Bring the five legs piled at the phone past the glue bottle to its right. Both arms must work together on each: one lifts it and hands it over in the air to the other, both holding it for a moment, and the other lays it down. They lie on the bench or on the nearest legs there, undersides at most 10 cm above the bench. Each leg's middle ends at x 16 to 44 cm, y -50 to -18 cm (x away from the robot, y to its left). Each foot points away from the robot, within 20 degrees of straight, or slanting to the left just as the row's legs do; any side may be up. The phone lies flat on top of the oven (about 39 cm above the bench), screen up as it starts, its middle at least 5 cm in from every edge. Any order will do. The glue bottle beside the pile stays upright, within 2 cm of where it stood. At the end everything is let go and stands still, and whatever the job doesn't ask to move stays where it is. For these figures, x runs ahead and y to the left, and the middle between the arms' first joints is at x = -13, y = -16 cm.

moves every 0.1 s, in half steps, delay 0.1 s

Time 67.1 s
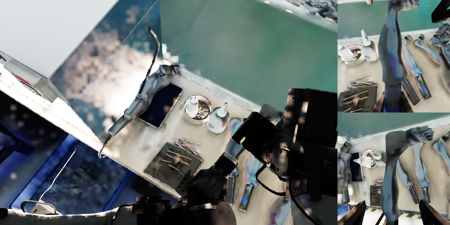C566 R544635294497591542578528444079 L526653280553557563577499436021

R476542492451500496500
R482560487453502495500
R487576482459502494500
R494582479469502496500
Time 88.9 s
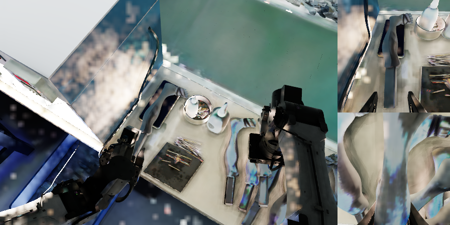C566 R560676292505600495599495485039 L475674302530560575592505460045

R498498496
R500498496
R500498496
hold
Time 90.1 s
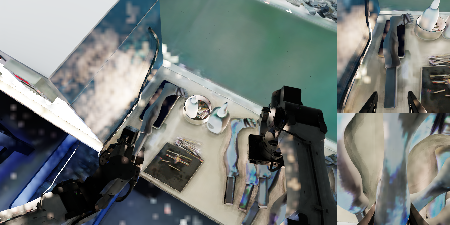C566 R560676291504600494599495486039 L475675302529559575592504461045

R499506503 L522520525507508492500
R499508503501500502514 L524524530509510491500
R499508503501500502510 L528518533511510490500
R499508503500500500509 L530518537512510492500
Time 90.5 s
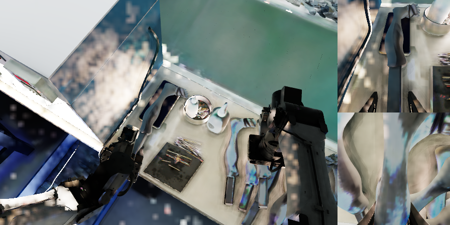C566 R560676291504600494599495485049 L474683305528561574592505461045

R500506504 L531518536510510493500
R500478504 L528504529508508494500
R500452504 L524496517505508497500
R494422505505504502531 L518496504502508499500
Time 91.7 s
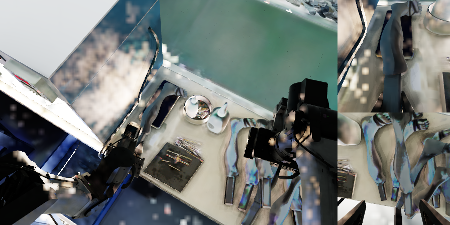C566 R554652288498599514594507465079 L475686309530559575592504460023

R463422523547540514500 L513474498
R462418526549540513500 L512454496
R458414528549538513500 L515418495504506494490
R460412527549538513500 L519396493504506491490
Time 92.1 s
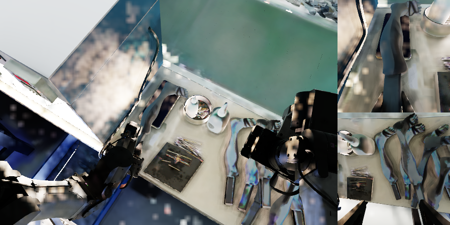C566 R550644287496595530586518452079 L476682308532558575591503458023

R473432527539528510500 L523398488505510493490
R484454526528520506500 L522414482503512496490
R495474525518512504500 L519434479500512500490
R495484521513506503500 L535450471501512502490
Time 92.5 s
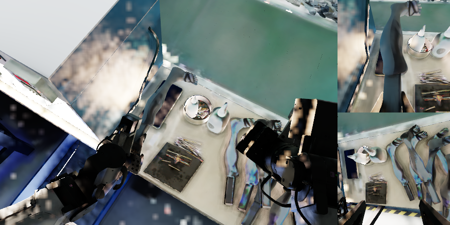C566 R546636289497590544578529445079 L480663307541551576588499453023

R496482518512502501500 L556452465502512499490
R495482516511502499500 L566454467503512496490
R496484513509500500500 L567458473504504496490
R496486509506500499500 L569464476504498494490
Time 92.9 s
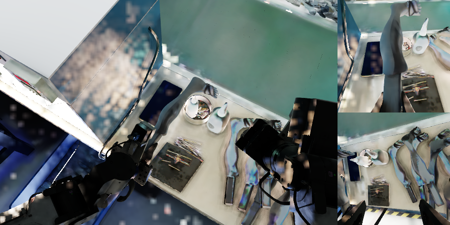C566 R546635290497589546577531444079 L489659299549552570582500442023

R499490503 L571468476504496494490
R501490502 L574468474504494491490
R500492500 L573464476506492490490
L574462478505492488490
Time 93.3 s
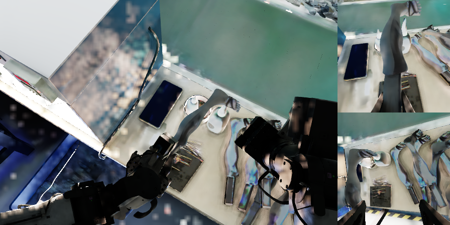C566 R546634291498588548577532445079 L500659292552553567578502438023

L576462477505494488490
L576462477505494488490
L571466477504494489490
L553472489504492491490
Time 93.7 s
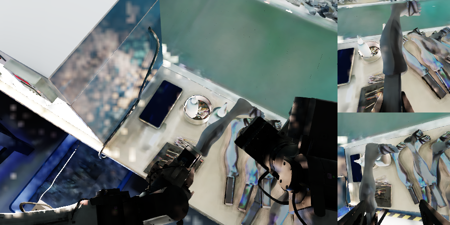C566 R546634291497588548577532445079 L512657285555552565576502435023

L542474494504490491490
L538476494503490492490
L539476494503492492490
L537474493503492492490
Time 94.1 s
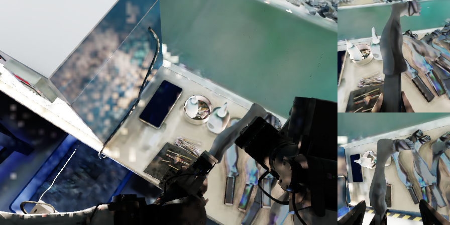C566 R546634291498588548577532445079 L520656282556552564575501434023

L530476498503492492490
L525480501504492494490
L523480502504492494490
L522482500504492494490
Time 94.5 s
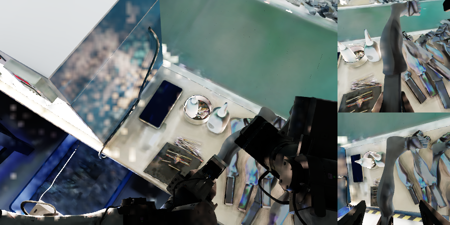C566 R546634291498587549577533445079 L523655280557552564574501433023

L524480499504492494490
L522480500505492493490
L518480504504492491490
L513480507503492492490
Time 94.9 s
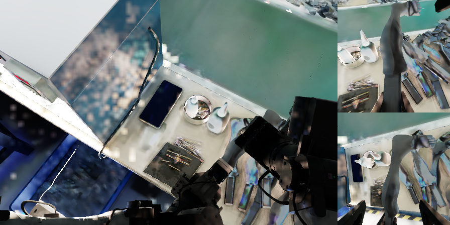C566 R546634291497588548577532445079 L525655278557552563574501432023

L510480511503490492490
L510478511503492492490
L510478511504492491490
L510480511504492491490
L509482509504492494490
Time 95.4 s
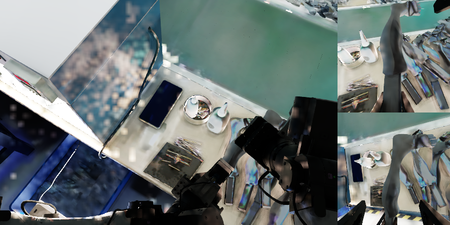C566 R546634291497588548577532445079 L525654279557551564574501433023

L508486507502494495490
L506490504502496495490
hold
hold
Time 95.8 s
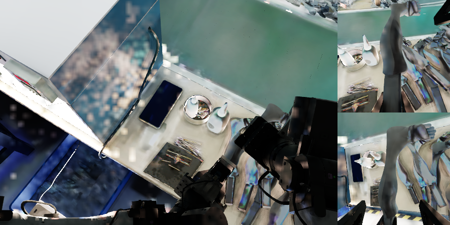C566 R546634291497588548577532445079 L526652280556549567577500436023

hold
L499504498
L499504498
L499504498
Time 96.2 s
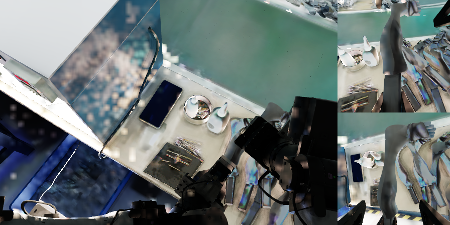C566 R546634291497588548577532445079 L527652280557548567577499436023

L497504499
L497506499
L497504499
L497504499
R495506503494500496500 L497504499
R490514507487502493500 L497504499
R479526513473504487500 L497504499
R478544514461508481500 L497504499
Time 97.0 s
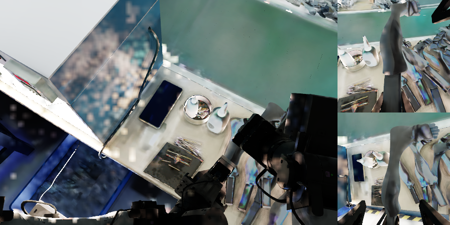C566 R543632293499588547578530446079 L526652280556548567577500436023

R486574512457510481500
R496592506460512482500
R513596500469510487500
R520588503481508489500
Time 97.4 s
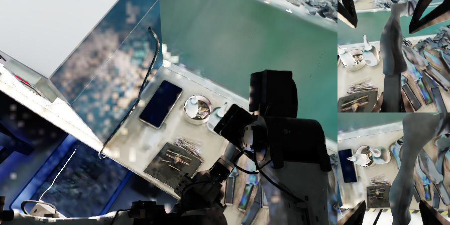C566 R539640297505594533579516441079 L526653280556548567577500436023

R519558502489506492500
R515542499495504494500
R513526500496504496500
R512522496494504496500
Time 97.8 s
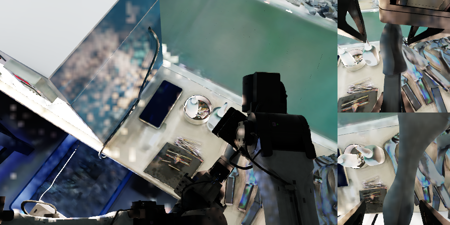C566 R540646297508595529578512439079 L526653280556548567577500436023

R511516495494504496460
R510512493494504496460
R510514493494502496460
R504512496495502498460 L503500496
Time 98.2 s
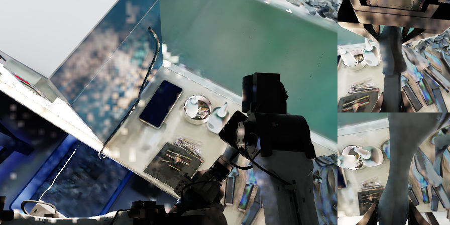C566 R540646297510595529578511438040 L526653280556548568577500436023

R504512496496502500460 L503500496
R504512496496502500460 L503502496
R504512496496502500460 L503502496
R503512496 L503500496
R503512496
R503512496
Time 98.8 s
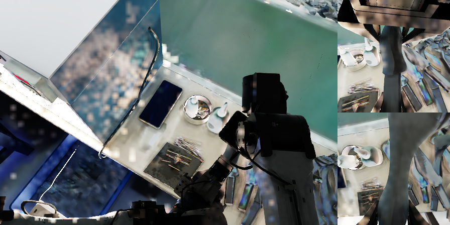C566 R541646297510595528578510438040 L526653280556548567577500436023

R503512496 L501500497500502500534
R500510500 L499498498500500500534
R500508500 L497498499501500502528
L496498502
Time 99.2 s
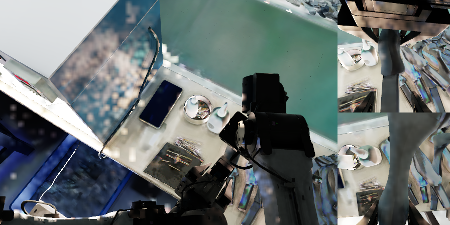C566 R541648297510596527577509437040 L527653279557549566576499435056

L495500503
L495500503
R507516505 L482488487
R513534512 L468478472
R527546504 L445476481
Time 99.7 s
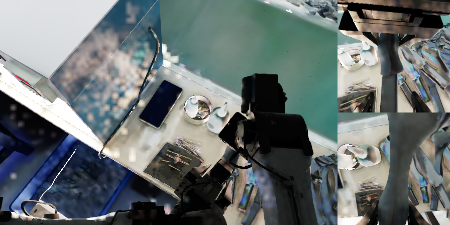C566 R541650296510596526577509437040 L526651276559548565574499433056

R536550500 L427484501501494502500
R552534492495494498490 L416510538497484508539
R557510489488488495490 L416528560495478512539
R557494489484484495490 L422536573493474513521
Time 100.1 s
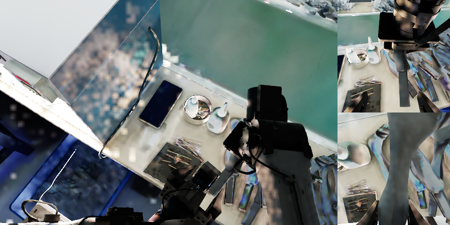C566 R547658294509597521577506437040 L516646278558547567577497436094

R539492489484484495490 L442538549492480511500
R538494478479484495490 L445536546489482510500
R540496469475482495490 L444534549488482508500
R552496465470480493490 L430536562487478509500
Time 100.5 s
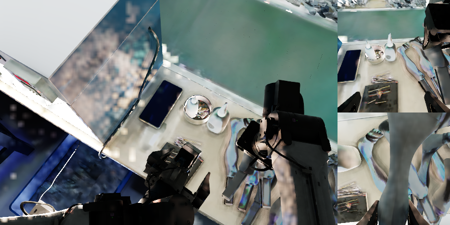C566 R553657293509599514581501442040 L507649287548551571583499445094

R545496469474486493490 L448532544490484507500
R547498465472484494490 L454536541490488507500
R545498460470482493490 L455544548488490508500
R553496458467482492490 L445548564488486508500
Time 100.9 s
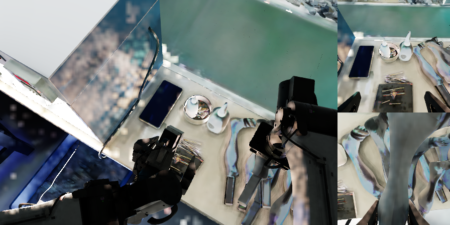C566 R559657290510599504585494447040 L499652296540555573588499453094

R545496461472486494490 L463536546492490506500
R541506461474486493490 L477538543495496503500
R537514461475486495490 L481546550495498503500
R540522464472484494490 L473560565495494503500
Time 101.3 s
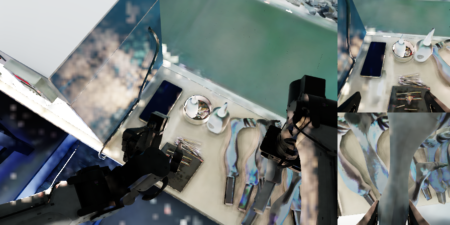C566 R565659287513599495587486453040 L492657304533558574591499459094

R535518471478488496490 L481546547
R525522478484492495490 L496544545
R516526483489494496490 L501546551
R511532486492494497490 L496558563499502498500
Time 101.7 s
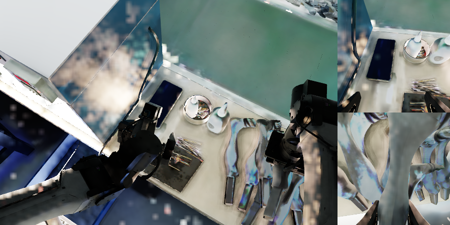C566 R569662285514598488589483457040 L489663312530561574593500462094

R510532488494496496490 L498550548
R510518493496496496490 L507536541502504495500
R512506496 L509526536504504494500
R511500495 L505530536502504495500
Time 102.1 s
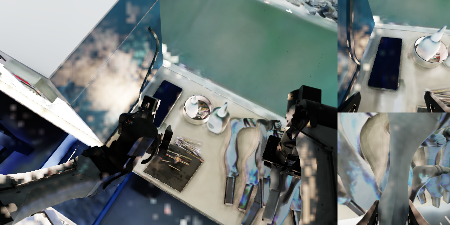C566 R569667284514598487589482458040 L487671319529562573593501463094

R510500493 L502530530
R507500492 L503524528
R506500490 L505518522
R506500490 L504516521
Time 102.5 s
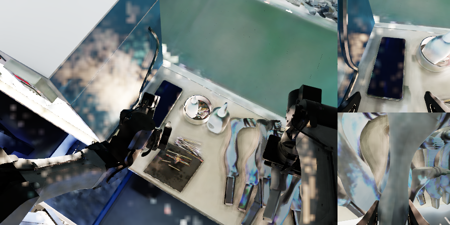C566 R569667284515598487589481459040 L487676324530562573593500462094

R504500491 L503516519
R503500492 L501516520
R501502493 L502516521
R499502494 L502512517
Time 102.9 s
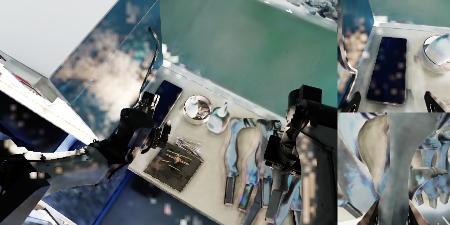C566 R570666284516598487589480460040 L487678325530562573592500462094

R499502494 L505508513
R498502496 L505502511
L504502512
L503504510
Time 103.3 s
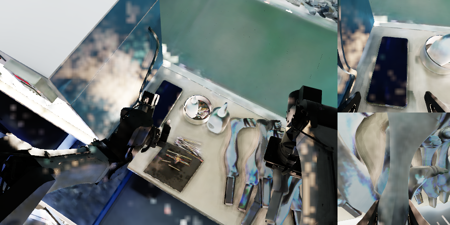C566 R570667283516598485589480460040 L487678326531561573592500461094

L503504510
L502504508
L504500507
L503496505
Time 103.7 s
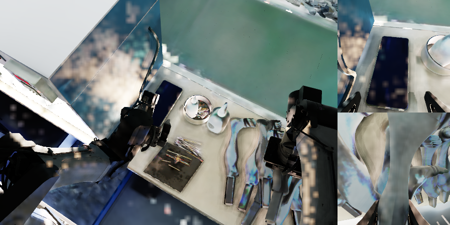C566 R570667283516598485589480460040 L487679327531561573592499461094

hold
hold
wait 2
R512502489506496499490 L505508509502500499500
R528504479513492495490 L509514518
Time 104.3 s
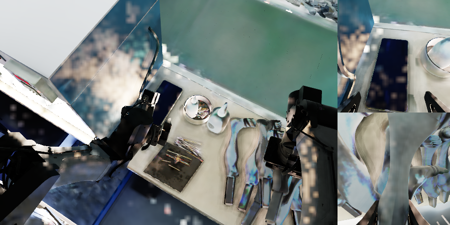C566 R570667283516598485589479460040 L487679327532561573592499461094

R527508482517490494490 L513532534
R522496495524488490490 L513542543
R513494512522490491490 L512540537
R509496518519492493490 L510532524
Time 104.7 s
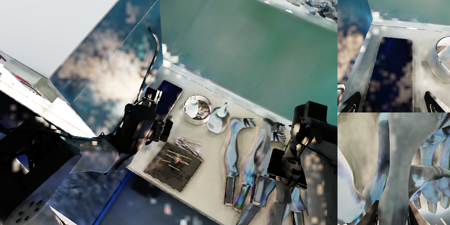C566 R573672278518598489591480463040 L488686333530562572593499462094

R507490519513494495490 L508512512
R505486515512496496490 L501512502500500500500
R504486512510498497514 L497510495496500502460
R504486512510498497510 L495508491495500503460
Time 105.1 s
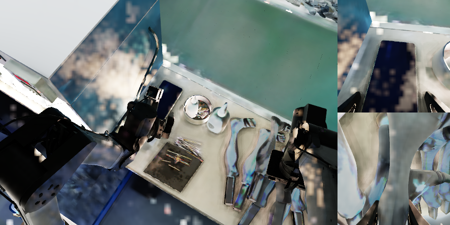C566 R573673278518598491591480464040 L490686335531559575592499462077

R504486512510498497509 L495510491495500503460
R503486510510498497500 L495510491495500503460
R503464510508498498500 L495510491495500503460
R503444510508500498500 L495510491495500503460
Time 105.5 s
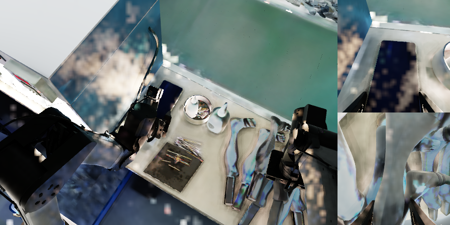C566 R573673279519598493591480464050 L490686335531559575592499462075

R499418503508500498530 L495496487
R496400493511502499530 L498484483
R493402486509502500516 L497476481
R481408463518506504500 L499450476
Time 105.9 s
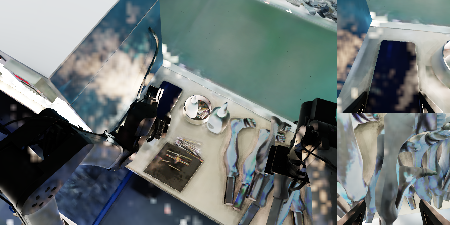C566 R574661279521598498591480463079 L489686334531561573592500462075

R469416444526508507500 L503424474
R458422425534512510500 L506392472
R456424430542512508500 L505372475506498495490
R461438450542512508500 L499376480504496496490
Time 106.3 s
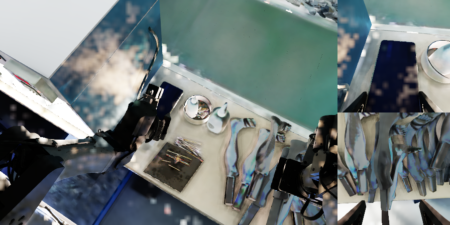C566 R569647266519598510589487457079 L489674329532563571591499459075

R467452465538512508500 L495384487504494498490
R473460473534510510500 L494394488502494499490
R481476489524508508500 L493428490503494501490
R487486502516504505500 L493426490503494501490
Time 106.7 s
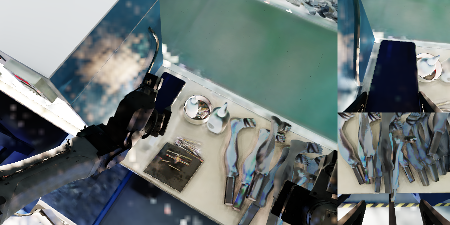C566 R564640257518595525587496452079 L489659327533562571591499459075

R494496514509502504500 L493416490504494498490
R496504515504502504500 L495392491505494497490
R496504515504502504500 L498400496510494493490
R496504515504502504500 L497398495510494493490
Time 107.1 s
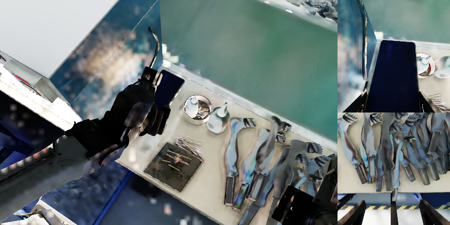C566 R564639258518594527587497451079 L489649325532563570591499459075

R497504513 L493406490507494496490
R500504509 L494394488505494497490
R500506504 L496404493508494494490
R499504503 L494400492510492493490
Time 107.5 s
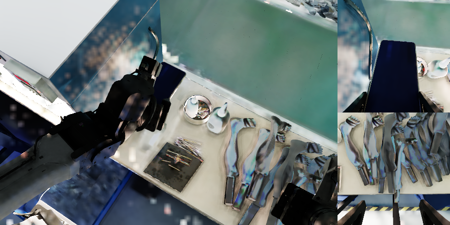C566 R564639259517594529587500450079 L489638323532564570591500459075

L490404489507492496490
L491392487507494496490
L492404493510494493490
L487404491510494493490
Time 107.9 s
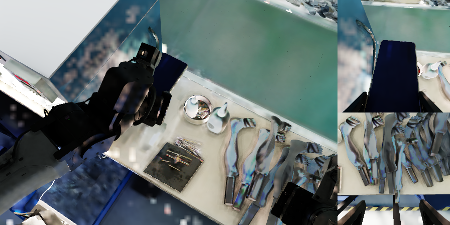C566 R564639259517594529587500450079 L489626322532564570591500459075

L485404488507494496490
L485388488507494496490
L489406492508494494490
L486416494507492496490
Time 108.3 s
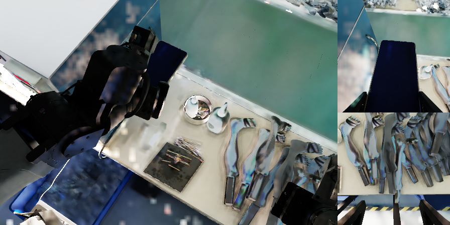C566 R564639259517594529587500450079 L488612320533562571591499459075

L482426491503494501490
L480406492504494500490
L484420495507494496490
L481420494505494497490
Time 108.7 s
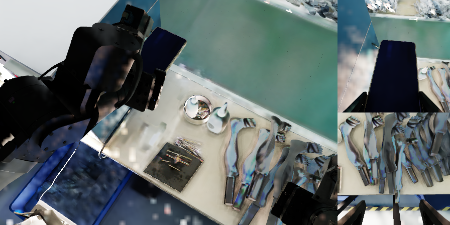C566 R564639259517594529587500450079 L486601319533562572591499459075

L477426494503494501490
L477406494504494498490
L480426497505494497490
L462436504504494498490
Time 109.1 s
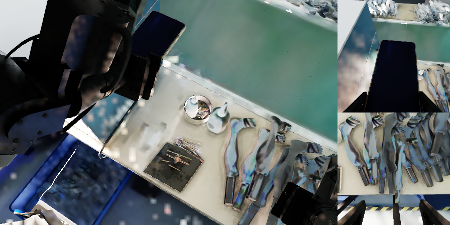C566 R564639259517594529587500450079 L485589318533561572591498460075

L446448514503492501490
L437440523503492501490
L433448527504494500490
L430466531504496498490
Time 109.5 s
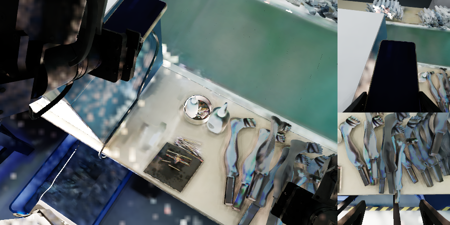C566 R564639259517594529587500450079 L475582322528562574594498466075

L427484537503498501490
L456488524
L463484528508504498490
L460480531509504495490
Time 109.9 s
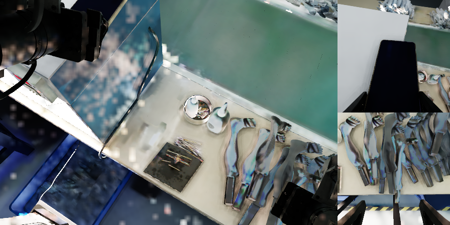C566 R564639259517594529587500450079 L463583327523564573596500470075

L444480544511500495490
L458478537512500496490
L467480537512504496490
L472478539513506495490
